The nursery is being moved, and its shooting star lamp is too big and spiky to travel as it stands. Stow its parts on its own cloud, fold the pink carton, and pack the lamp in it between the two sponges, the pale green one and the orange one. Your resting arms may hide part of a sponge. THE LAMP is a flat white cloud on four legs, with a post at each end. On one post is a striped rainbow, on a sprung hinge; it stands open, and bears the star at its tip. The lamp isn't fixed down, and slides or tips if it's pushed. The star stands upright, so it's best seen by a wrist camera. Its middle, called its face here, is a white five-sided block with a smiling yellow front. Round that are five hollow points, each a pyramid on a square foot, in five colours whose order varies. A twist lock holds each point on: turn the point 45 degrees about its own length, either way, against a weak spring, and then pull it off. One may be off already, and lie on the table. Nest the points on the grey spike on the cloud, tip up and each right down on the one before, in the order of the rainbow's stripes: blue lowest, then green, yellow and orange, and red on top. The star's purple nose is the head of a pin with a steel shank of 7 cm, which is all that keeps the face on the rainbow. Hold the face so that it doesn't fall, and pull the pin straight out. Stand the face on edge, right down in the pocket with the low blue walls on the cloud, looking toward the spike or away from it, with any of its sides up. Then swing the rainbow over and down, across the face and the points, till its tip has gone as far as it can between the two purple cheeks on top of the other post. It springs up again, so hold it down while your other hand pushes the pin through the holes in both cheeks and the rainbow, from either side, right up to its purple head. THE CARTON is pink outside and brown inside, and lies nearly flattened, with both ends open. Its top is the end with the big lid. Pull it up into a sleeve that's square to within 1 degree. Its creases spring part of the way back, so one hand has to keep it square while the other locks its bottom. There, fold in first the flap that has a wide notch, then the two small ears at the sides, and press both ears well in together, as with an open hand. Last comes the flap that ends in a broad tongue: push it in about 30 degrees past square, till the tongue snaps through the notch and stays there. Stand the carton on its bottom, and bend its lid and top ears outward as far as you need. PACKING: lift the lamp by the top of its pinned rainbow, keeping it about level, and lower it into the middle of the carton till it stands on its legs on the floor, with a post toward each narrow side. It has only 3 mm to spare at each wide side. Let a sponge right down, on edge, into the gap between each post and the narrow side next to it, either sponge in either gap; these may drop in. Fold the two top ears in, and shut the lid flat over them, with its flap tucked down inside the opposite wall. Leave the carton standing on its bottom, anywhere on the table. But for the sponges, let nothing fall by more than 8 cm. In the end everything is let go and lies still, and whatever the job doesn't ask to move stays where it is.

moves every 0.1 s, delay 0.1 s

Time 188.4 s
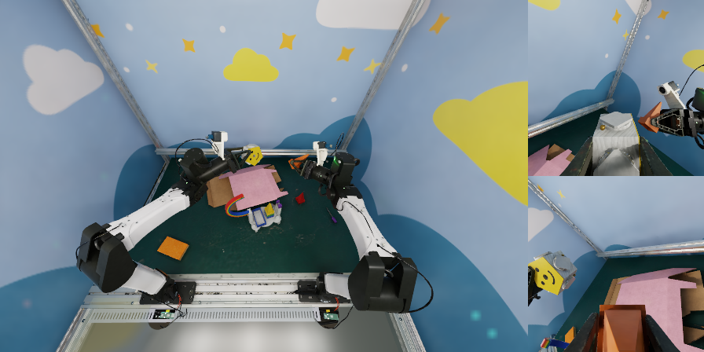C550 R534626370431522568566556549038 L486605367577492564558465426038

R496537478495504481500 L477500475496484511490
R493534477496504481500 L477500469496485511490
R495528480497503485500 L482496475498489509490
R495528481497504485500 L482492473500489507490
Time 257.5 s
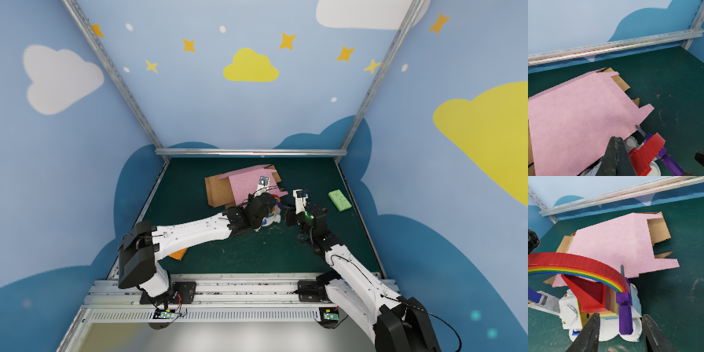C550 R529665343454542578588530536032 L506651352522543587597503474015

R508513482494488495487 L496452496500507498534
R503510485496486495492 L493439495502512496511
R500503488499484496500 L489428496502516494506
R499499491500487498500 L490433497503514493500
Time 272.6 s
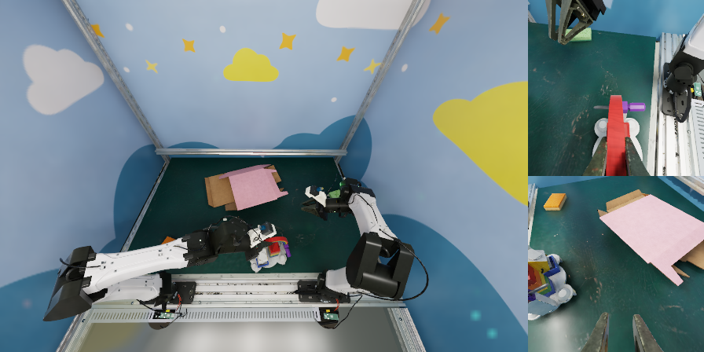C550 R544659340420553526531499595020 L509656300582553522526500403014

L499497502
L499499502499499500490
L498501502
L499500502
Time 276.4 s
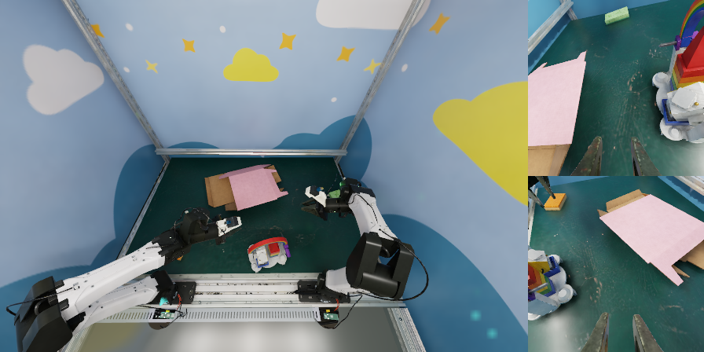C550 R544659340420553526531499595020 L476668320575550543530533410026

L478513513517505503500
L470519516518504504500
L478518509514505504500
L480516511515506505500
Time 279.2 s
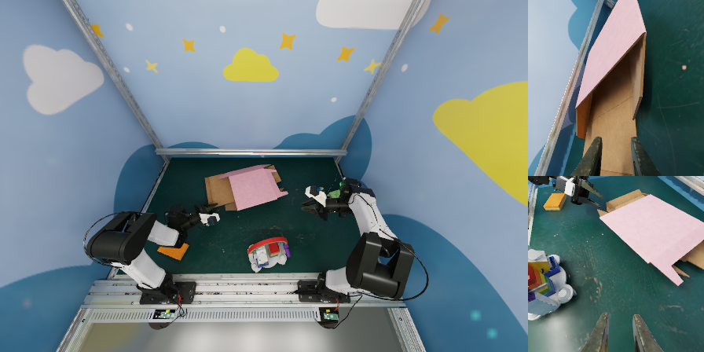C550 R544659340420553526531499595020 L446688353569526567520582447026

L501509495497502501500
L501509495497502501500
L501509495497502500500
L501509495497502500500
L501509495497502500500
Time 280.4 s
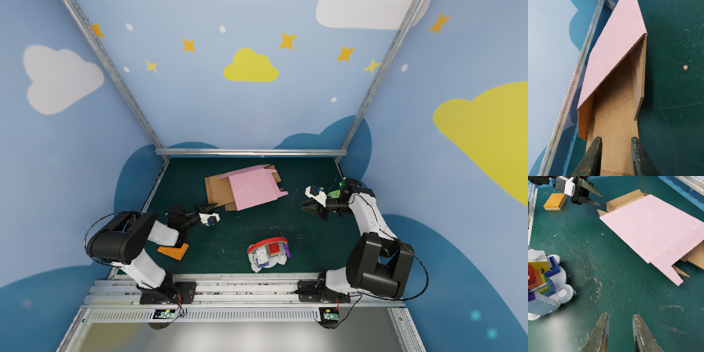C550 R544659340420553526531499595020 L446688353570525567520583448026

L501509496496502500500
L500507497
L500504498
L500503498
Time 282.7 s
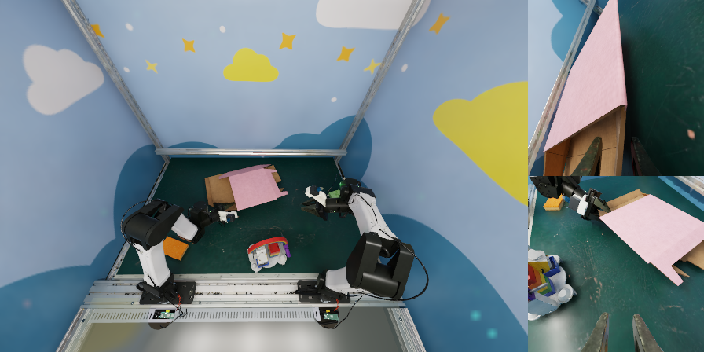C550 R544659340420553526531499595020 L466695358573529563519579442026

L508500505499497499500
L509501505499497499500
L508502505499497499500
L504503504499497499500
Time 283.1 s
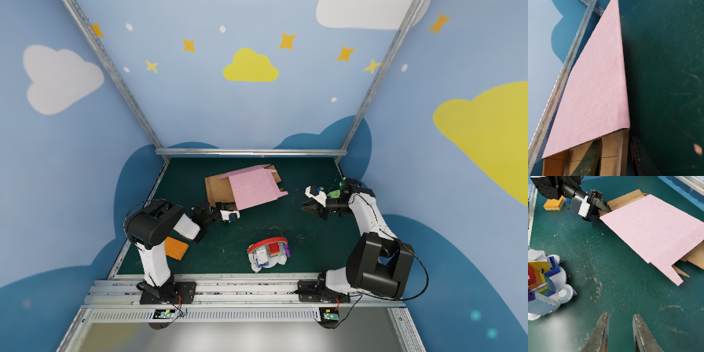C550 R544659340420553526531499595020 L468695359573528563519580442026

L502503502498497499500
L500501502499497499500
L500501502499497499500
hold
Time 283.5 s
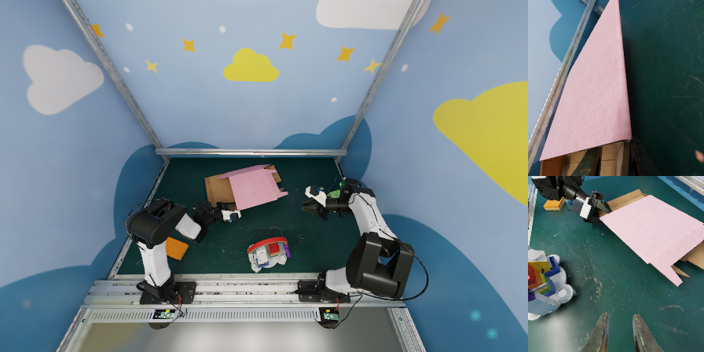C550 R544659340420553526531499595020 L469696359572528563519579442026

hold
hold
hold
hold
hold
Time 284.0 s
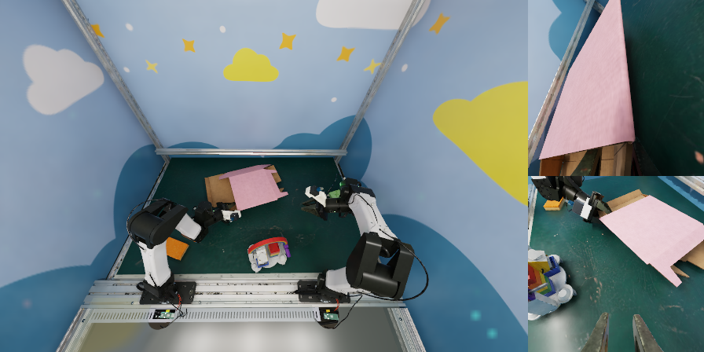C550 R544659340420553526531499595020 L469696359571529564521578441026

L500498501
L501497501
L501497501
L501497500
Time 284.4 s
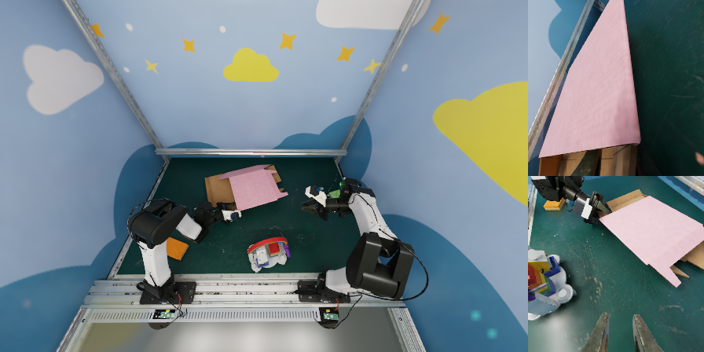C550 R544659340420553526531499595020 L469696359571529564521578441026

L500497500
L501498500
L501498500
L501497500
L500498500
L500498500
L500498500
L500498500
L500498500
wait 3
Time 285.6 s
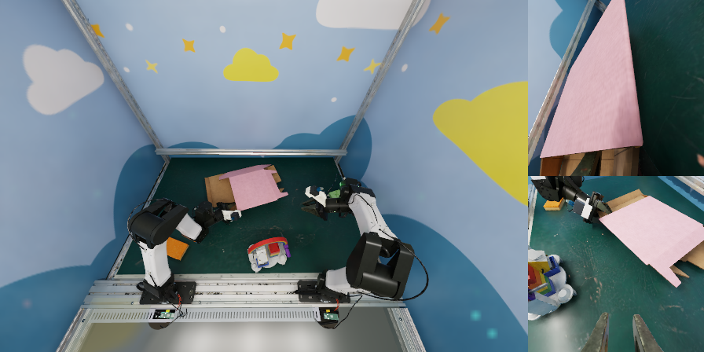C550 R544659340420553526531499595020 L469696359571529565522578442026

hold
L501499500501501500474
L501499499501501500474
L501499499501501500481
L501499500501501500481
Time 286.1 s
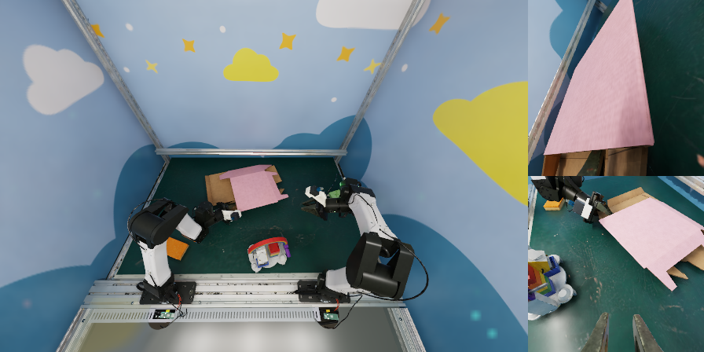C550 R544659340420553526531499595020 L469696359571529565522578441020

L501499500501501500481
hold
hold
hold
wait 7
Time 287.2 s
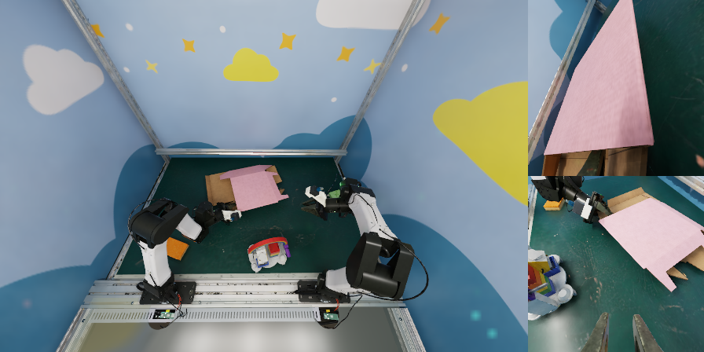C550 R544659340420553526531499595020 L469696359571529564521578441020

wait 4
L500499500500500500514
L499499500500500500509
L499499500500500500507
hold
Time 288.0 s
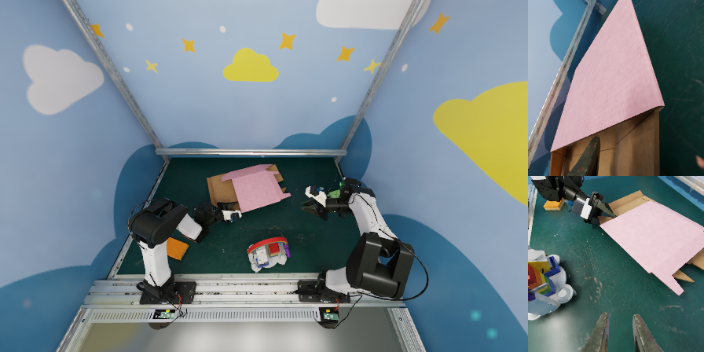C550 R544659340420553526531499595020 L470696359572528564521579442029

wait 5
L497500499
L495500499499498500500
L493500498
L491500497499497501500
L491500497499497500500
L493499498
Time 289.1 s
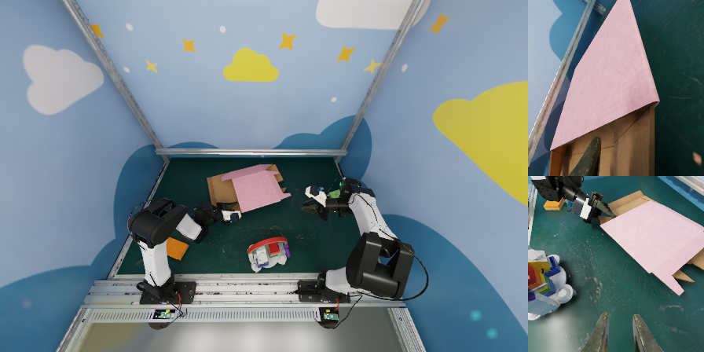C550 R544659340420553526531499595020 L469696358572529564521579442029

L494499499
L495499500
L495500499
L494500499
L494500499
L495500499
L495500499
L495500500
L495500499
L495500499
L495500499
L495500499
L495500499
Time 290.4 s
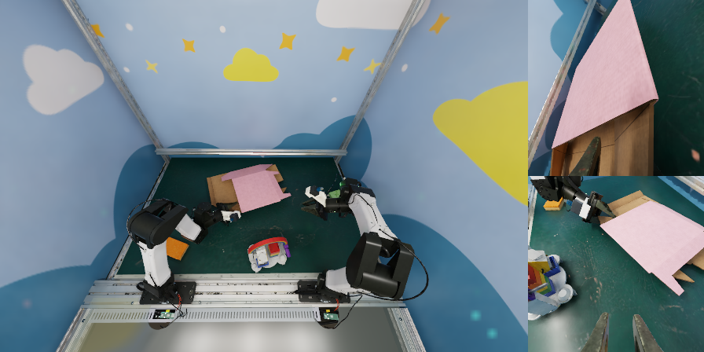C550 R544659340420553526531499595020 L468696358572528564521579442029

L495499500
L496498501
L498499501
hold
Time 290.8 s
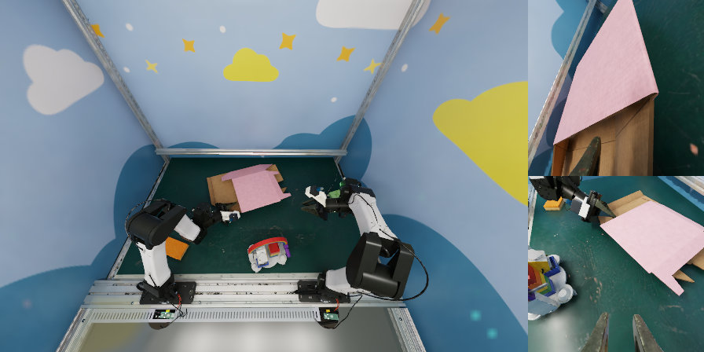C550 R544659340420553526531499595020 L467696358571528565521579442029

hold
L499501500499500500483
L499501500499500500483
L500500500499500500491
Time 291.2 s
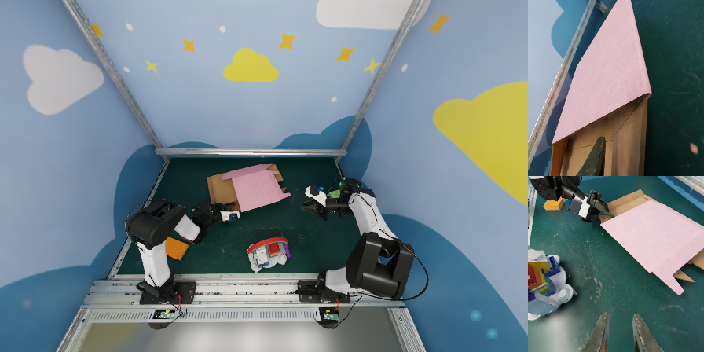C550 R544659340420553526531499595020 L467696358571528565522579442012

L500501500
hold
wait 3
L503501501
L506500502
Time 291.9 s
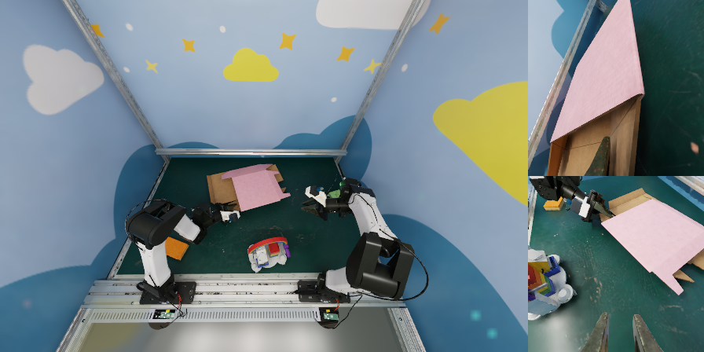C550 R544659340420553526531499595020 L467696358570529565522578442012

L507500503500501500500
L509499504
L511498505502502500500
L511500504
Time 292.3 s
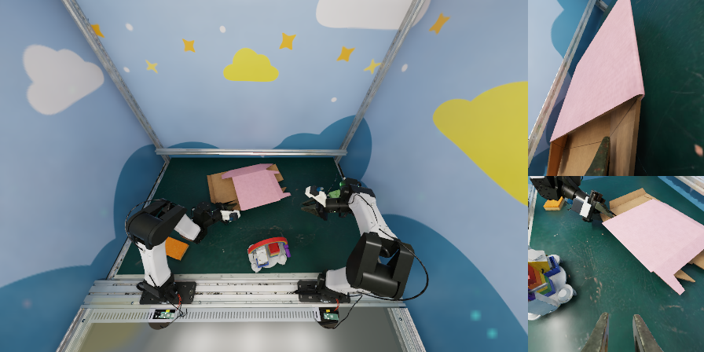C550 R544659340420553526531499595020 L468695359571528565522579443012

L509502503
L506505501
L504506500499501501489
L504506500499501501489
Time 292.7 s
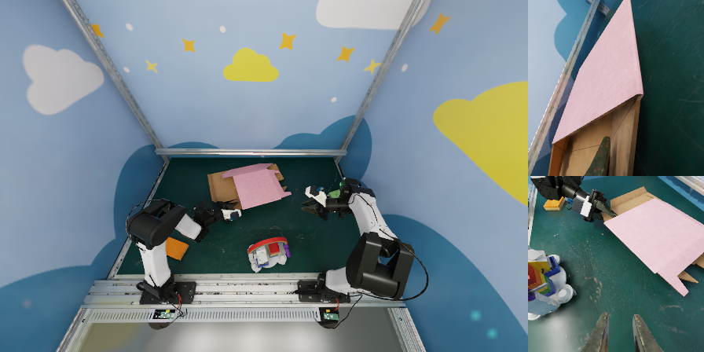C550 R544659340420553526531499595020 L469694360571526565522580444003

L504507500
L504508499
L504508499
L504508499
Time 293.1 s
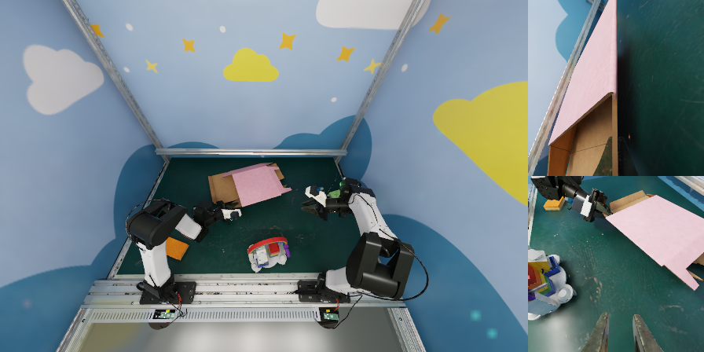C550 R544659340420553526531499595020 L469694360571526565522580444003

L504508499
L504508499
L504507499
L503507498
L502506498
L501505498
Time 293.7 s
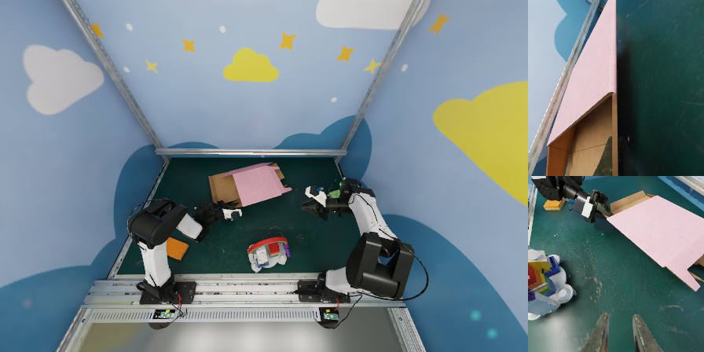C550 R544659340420553526531499595020 L470694360571527565522580444003

L501505498
L501505497
L501505497
L501505497
L501505497
L501505497
L501505498
L501505498
L501505498
L501504498
L501503498
L501504498
L501504498
L501504498
L501503498
L501503498
L501503498
L501503498
L501503498
L501503498
L500503498
L500503498
L500502498
L499501498494501498498
L497499499488502496498
L494497497484503495498
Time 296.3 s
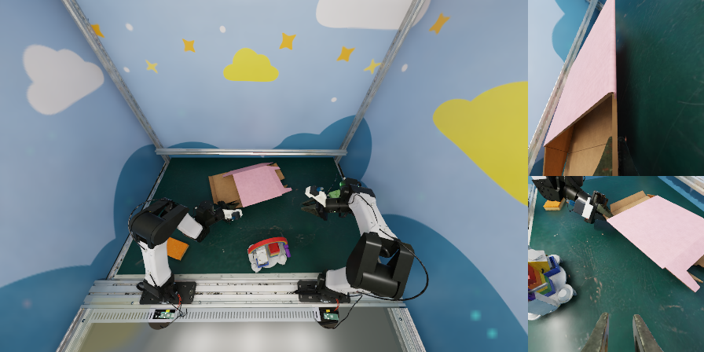C550 R544659340420553526531499595020 L470695360572528564521579442003

L493495493480505493498
L490496488478506493498
L490497485478508493498
L489498481477509494498
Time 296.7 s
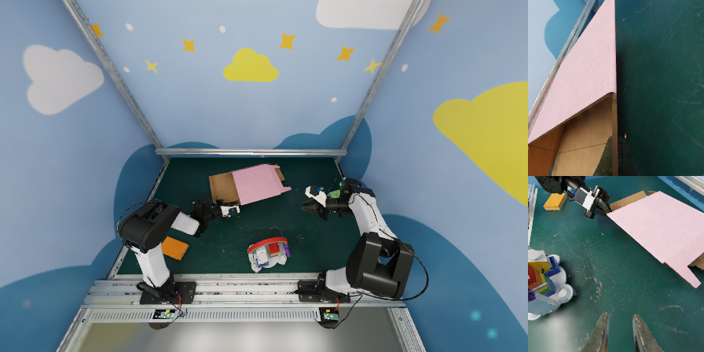C550 R544659340420553526531499595020 L467693359576534555522567429003

L489498479477510494498
L489497476477511494498
L490498474477511495498
L490498472476512495498
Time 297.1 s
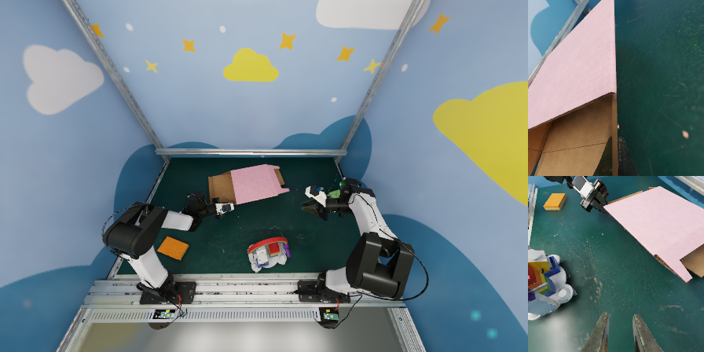C550 R544659340420553526531499595020 L463691356581539543519553417003

L490499471477513496498
L490499470477514496498
L490499468477514497498
L491499467476514497498
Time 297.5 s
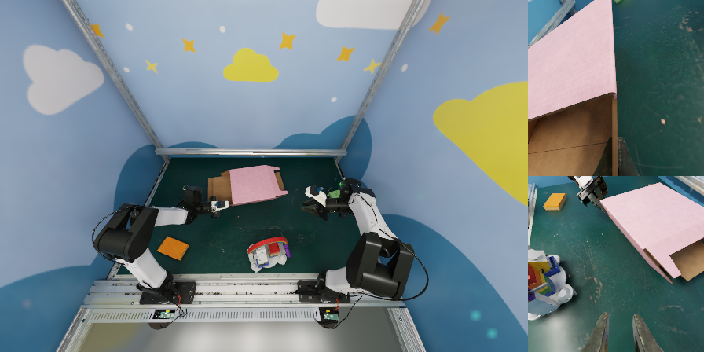C550 R544659340420553526531499595020 L460690353585544529511539409003

L491499466476513497498
L491499466475512497498
L492502465474512497498
L492504465473511498498
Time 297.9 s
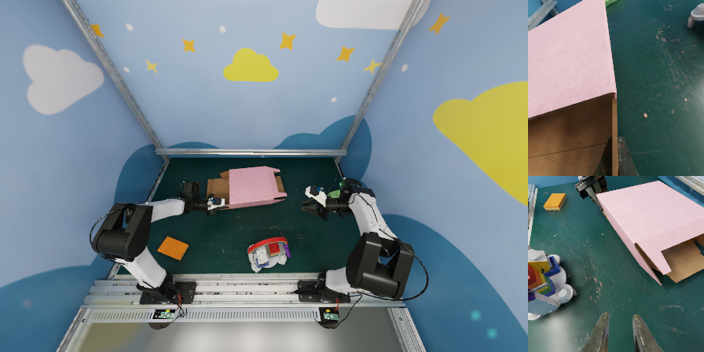C550 R544659340420553526531499595020 L458687351587546516502529404003

L492505465472510498498
L493504464475509498498
L493503465478507498498
L493502465481506499498
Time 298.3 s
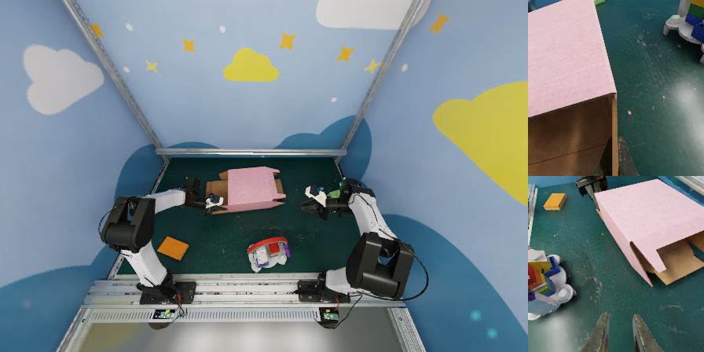C550 R544659340420553526531499595020 L457688346588548500491515402003

L493501468482506499498
L493500473484505499498
L493500477486503499498
L494500479487501499498
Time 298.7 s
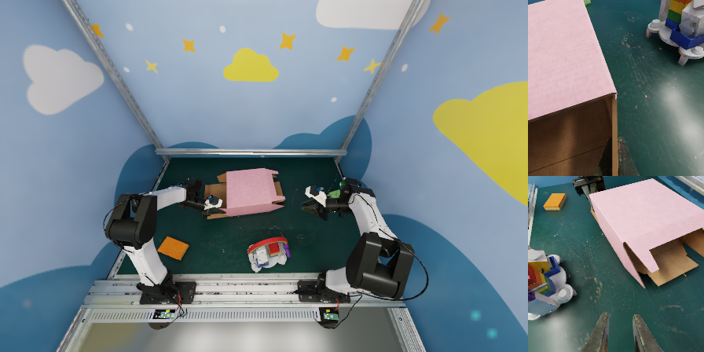C550 R544659340420553526531499595020 L456688344588548493486511402003

L495499481487500499498
L496499484488499499498
L496499485489499499498
L496500486489498499498
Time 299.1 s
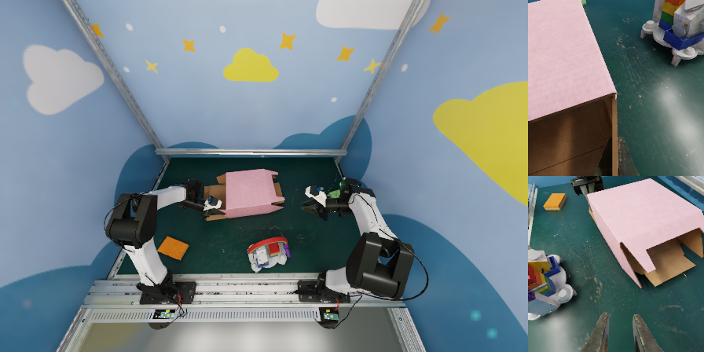C550 R544659340420553526531499595020 L456688342587548492485510402003

L496500486489498499498
L496500486489498499498
L496500486489498499498
L496500486489498499498
L496500486489499499498
L498500488490499500498
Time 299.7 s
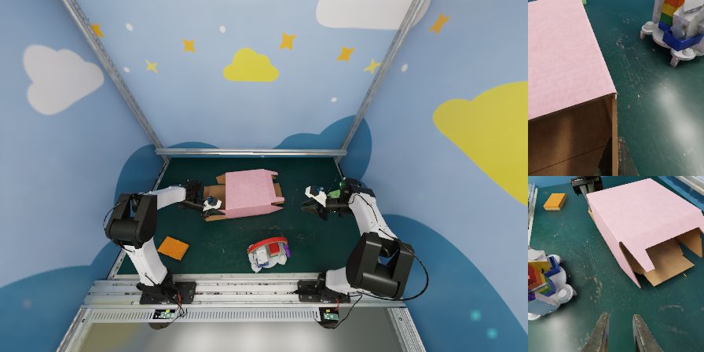C550 R544659340420553526531499595020 L455688341588547491486507401003

L499500491493500500498
L500500493495500500498
L500501493495500500498
L500501494496500500498
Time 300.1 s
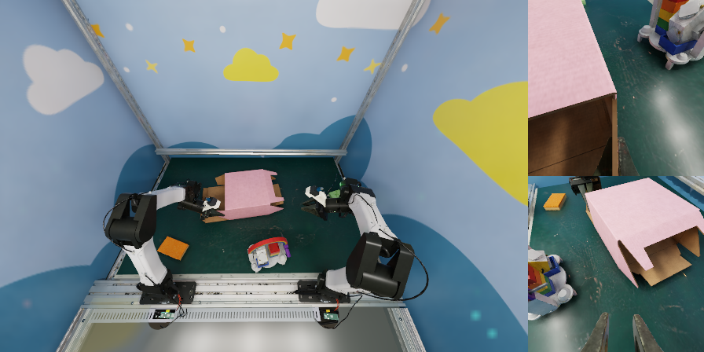C550 R544659340420553526531499595020 L455688340588546490486504401003

L500501494496500500498
L500501494496500500498
L499501494496500500498
L500501494496500500498
L500501495496500500498
L500501495497500501498
L500501495497500501498
L499501495497500501498
L499500496
L500500496
L500500496
R490502509500496500492 L499500497495500500498
R481504519500492501492 L499500499493500500498
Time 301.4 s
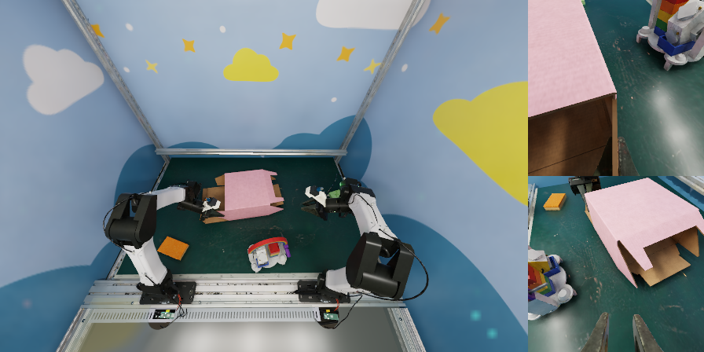C550 R543660341419553525529500596015 L455688339588546489487502401003

R473505529500489501489 L499500499493500500498
R469504534501488501491 L499500500496500500498
R469503535502488501493
R478500526502491501500
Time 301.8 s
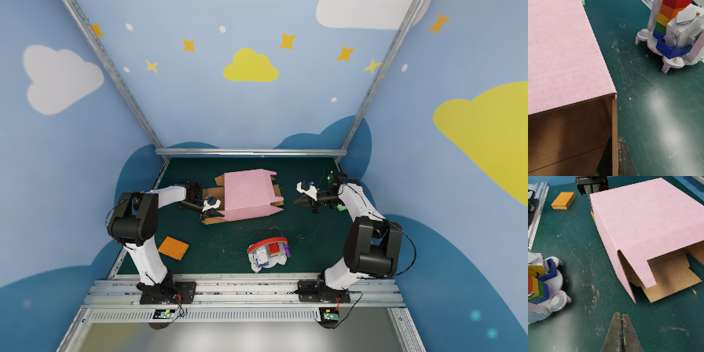C550 R534662349417554513517501599000 L455688340589545488487499401003

R478501525501491502500
R475502526501490502500
R473503527501489502500
R476514517500491502500
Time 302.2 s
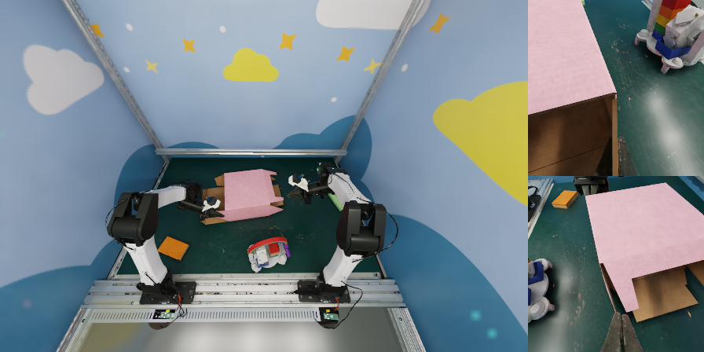C550 R527664359416553506507500600000 L455688339589545487487498401003

R484524507500494502500
R490531502500497502500
R491537501501498502500
R485538499501499502500
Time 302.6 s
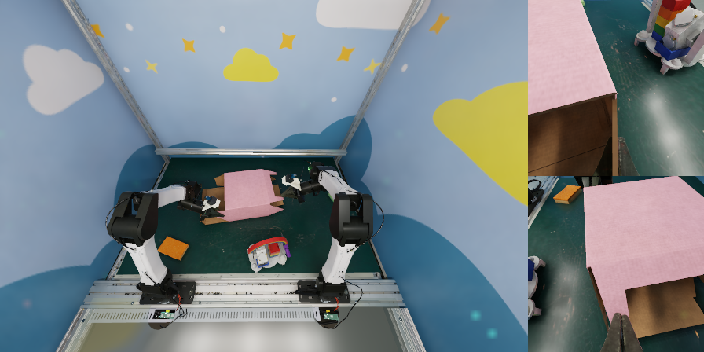C550 R524673360416554501503502600000 L455687339589545487487497401003

R478536499502499502500
R469530498502499502500
R464525498
R459517498
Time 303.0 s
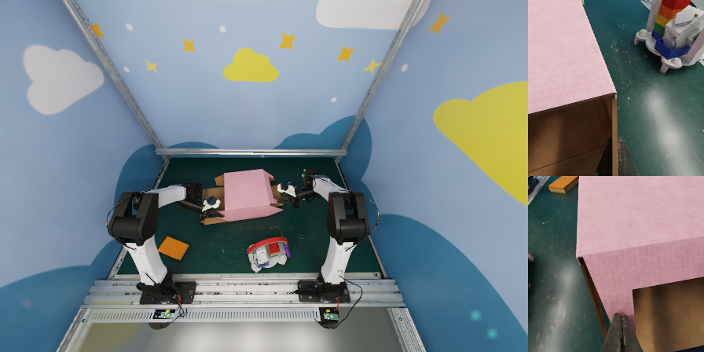C550 R516684358415553500501501600000 L454688339588545487487497401003

R457509497
R479501501
R504495504501503501500
R526490506502505501500
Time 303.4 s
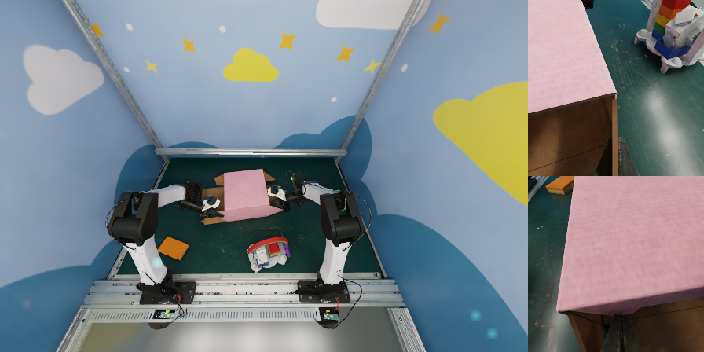C550 R510687357415553500502503600000 L454688339588545487487497401003

R538488506502505501500
R537486504503503501500
R535484499503502501500
R533482495504502502500
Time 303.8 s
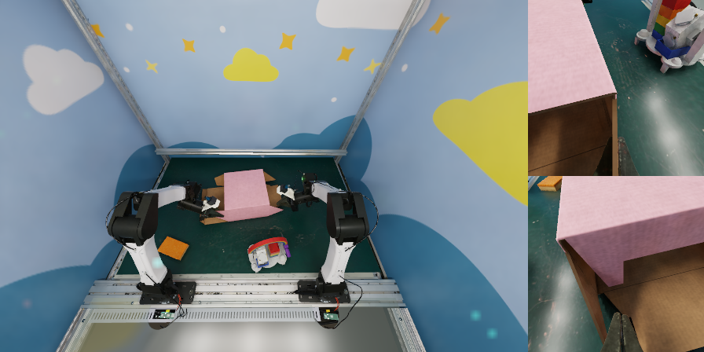C550 R522687359416554505509504600000 L454688339588545487487497401003

R525485484504506501500
R519486475504509501500
R506491465504511500500
R499495468504513500500
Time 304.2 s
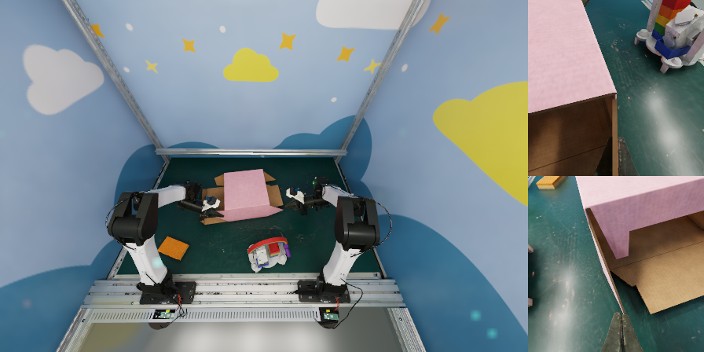C550 R530685348417554513519505598000 L454688339588545487487497401003

R489507481504511500500
R481516494504508499500
R481517514504505499500
R486513526505504499500
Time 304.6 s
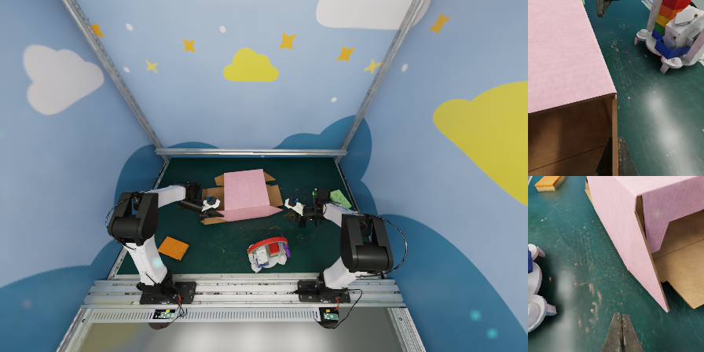C550 R525690342418554518524505597000 L454688339588545487487497401003

R493506540505504499500
R495503547504503499500
R489497550505502499500
R482495546505501499500
